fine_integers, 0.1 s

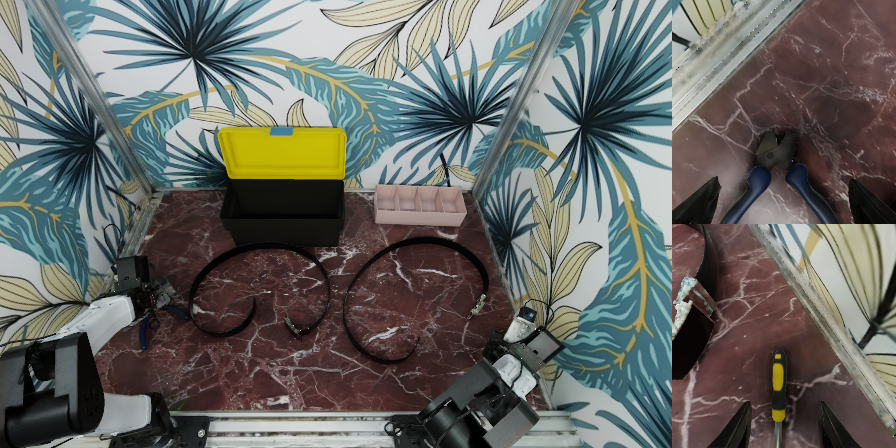R 187 -500 38, 55 -33 -76, -50 -87 2, 45. L 292 413 50, 40 34 -85, 67 -74 1, 92. Camera -106 -59 894, 62 -2 -79, -1 -100 2
18703,-50028,3831,26909,-7130,9758,4529,29178,41316,5011,-26648,-10260,-7636,9224

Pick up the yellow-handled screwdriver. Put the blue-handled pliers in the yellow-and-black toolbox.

19357,-50345,2387,26787,-6824,10193,4456,29465,41445,3097,-26831,-10126,-7701,9280
